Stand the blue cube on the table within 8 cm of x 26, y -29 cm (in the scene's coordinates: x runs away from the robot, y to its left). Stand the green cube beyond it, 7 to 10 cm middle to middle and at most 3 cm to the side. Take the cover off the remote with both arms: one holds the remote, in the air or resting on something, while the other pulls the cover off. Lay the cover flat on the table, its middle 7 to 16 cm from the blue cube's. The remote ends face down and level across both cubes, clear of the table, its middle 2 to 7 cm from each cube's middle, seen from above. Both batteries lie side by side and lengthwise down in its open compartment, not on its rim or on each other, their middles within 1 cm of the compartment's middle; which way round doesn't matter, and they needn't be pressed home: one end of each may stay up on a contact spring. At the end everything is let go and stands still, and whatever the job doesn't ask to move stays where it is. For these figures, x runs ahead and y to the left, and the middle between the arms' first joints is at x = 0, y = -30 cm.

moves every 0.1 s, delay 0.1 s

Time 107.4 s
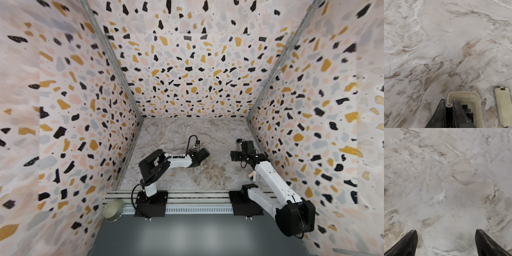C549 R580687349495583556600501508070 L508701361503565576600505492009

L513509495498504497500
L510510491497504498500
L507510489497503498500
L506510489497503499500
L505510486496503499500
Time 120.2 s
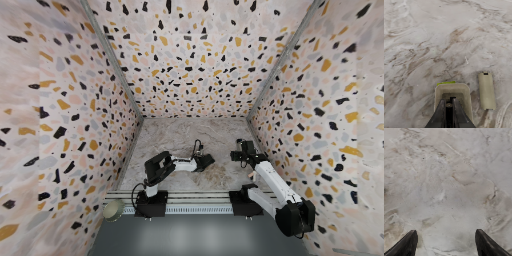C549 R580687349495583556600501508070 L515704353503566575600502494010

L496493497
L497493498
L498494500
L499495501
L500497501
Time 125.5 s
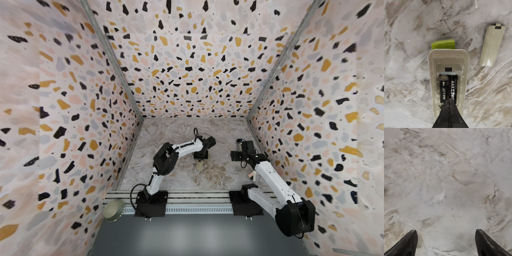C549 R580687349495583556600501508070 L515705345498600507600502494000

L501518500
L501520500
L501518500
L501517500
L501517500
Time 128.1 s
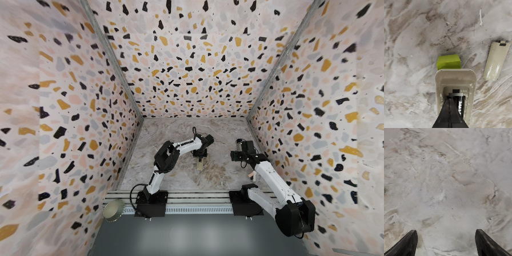C549 R580687349495583556600501508070 L514705350499600508600502494000

L503472496
L504465494
L502473493
L500482493
L499490493
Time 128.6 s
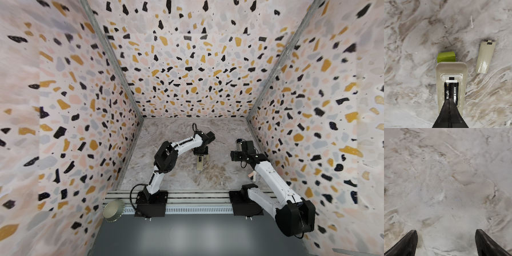C549 R580687349495583556600501508070 L515698351499600508600502494000

L500491494
L502491496
L503491497
L503491497
L502491499
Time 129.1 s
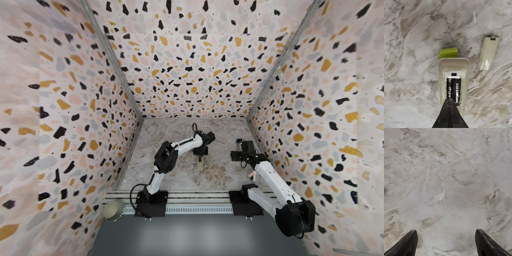C549 R580687349495583556600501508070 L514698349497600507600503493000

L502492500502500498500
L501493501
L501497501
hold
hold
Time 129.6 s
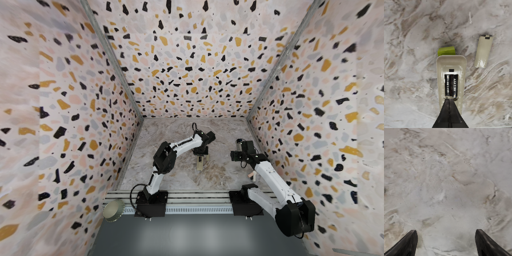C549 R580687349495583556600501508070 L515696349499600508600501493000

hold
L501507496
L502513491
L502519487500499500500
L502521486
L503519491
L503517495
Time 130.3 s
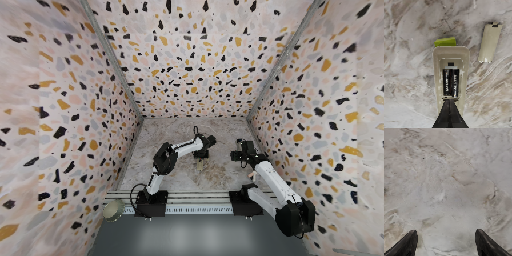C549 R580687349495583556600501508070 L515702344497600507600503493000

L503515500502498498500
L502515502
L501515503
L500516503
L499520502
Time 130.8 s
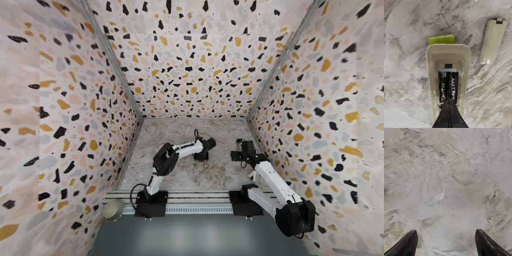C549 R580687349495583556600501508070 L516705343499600508600501494000

L499524503
L499522503
L499519502
L498518502
L498518502
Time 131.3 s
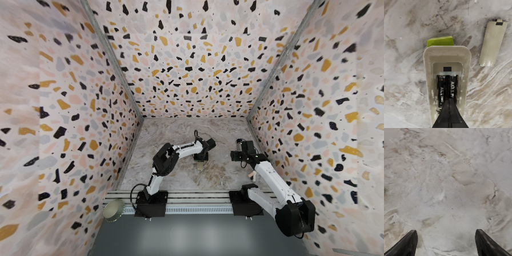C549 R580687349495583556600501508070 L516706344501600509600500494000

L498509501
L497501502
L497492502
L497484502
L498474504
L495468505
L493475503
L492485501499501503500
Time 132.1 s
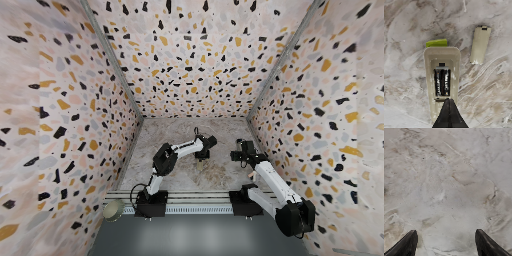C549 R580687349495583556600501508070 L518698345502600510600499495000

L490494500498501503500
L492495501
L495495502
L496495502
L497495502
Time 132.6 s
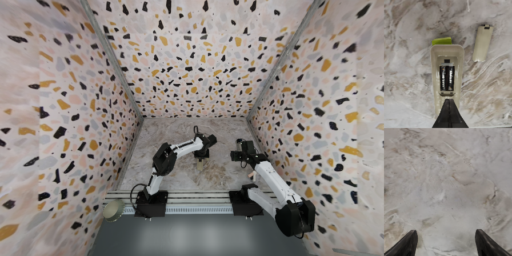C549 R580687349495583556600501508070 L516697345499600508600501494000

L498496501
L499497501
L500498500
L501498501
hold
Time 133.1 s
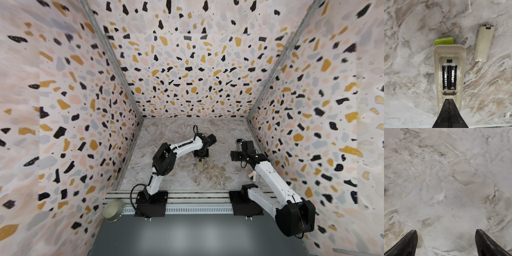C549 R580687349495583556600501508070 L516697345499600508600501494000

hold
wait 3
L486495498503503500523
L473489495505507499523
L465488493507509499517
L462487495508512499525
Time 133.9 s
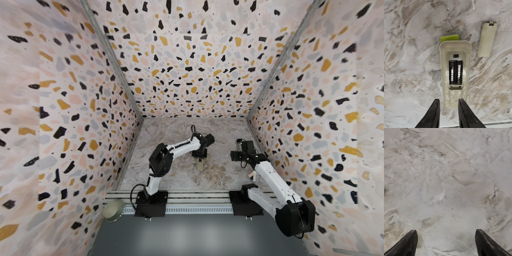C549 R580687349495583556600501508070 L509693343501600510599500490023

L465492498509513499525
L467496498508513500513
L478501500506510501500
L484501502506509501524
L486503502505508501524
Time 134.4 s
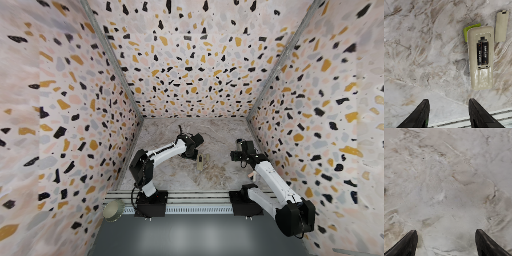C549 R580687349495583556600501508070 L496687340506598518597499476064

L484504500504507502513
L485503501504506501500
L488503501504505501500
L490505501503505501500
L491506501503504502500
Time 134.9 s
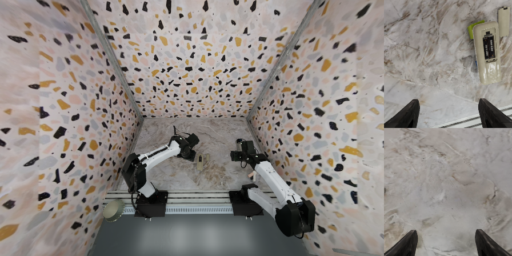C549 R580687349495583556600501508070 L491685339507597521596499470070

L492506502503504501500
L492506502503503501500
L493506502502503501500
L497506503502502501500
L499508503
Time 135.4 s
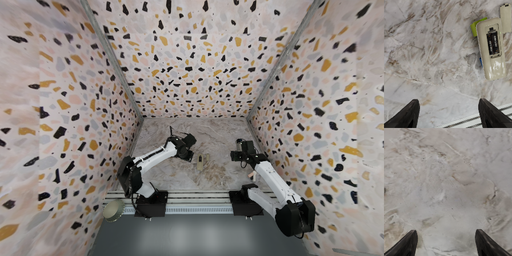C549 R580687349495583556600501508070 L488683339508597523595500467070

L500509502
L500509502
L500509502
L500508502
L501505502
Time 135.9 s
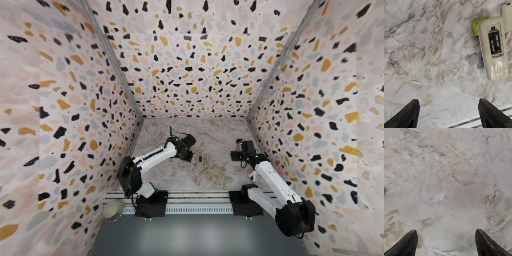C549 R580687349495583556600501508070 L488685339508597524594500467070

L501503502
L501502501
L500502500
L500503499
L500502499
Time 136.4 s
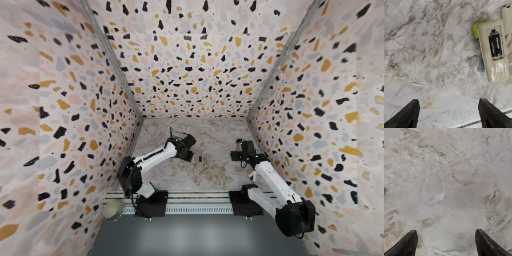C549 R580687349495583556600501508070 L488685340508597525594500467070

L500502499
L499502500
L499502500
L499502499
hold
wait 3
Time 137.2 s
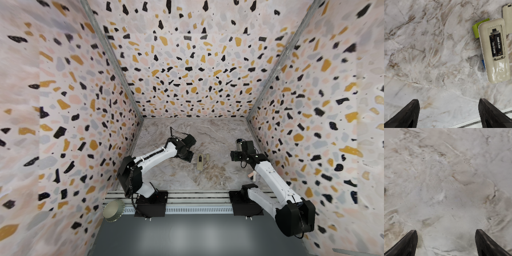C549 R580687349495583556600501508070 L488686340508597524594501467070

hold
hold
hold
hold
hold
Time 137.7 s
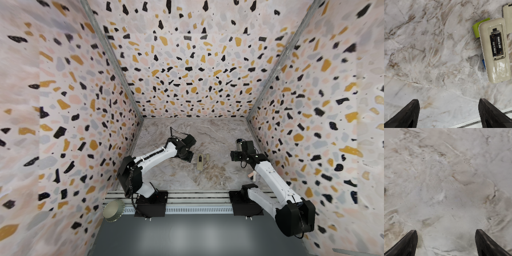C549 R580687349495583556600501508070 L488686340508597524594501467070

hold
hold
hold
hold
hold
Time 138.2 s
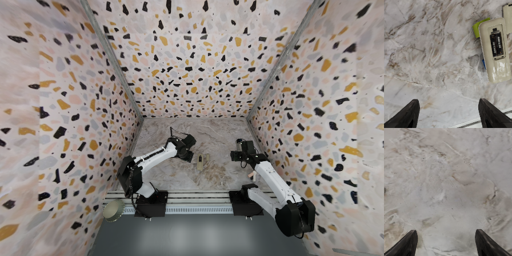C549 R580687349495583556600501508070 L488686340508597524594501467070

done
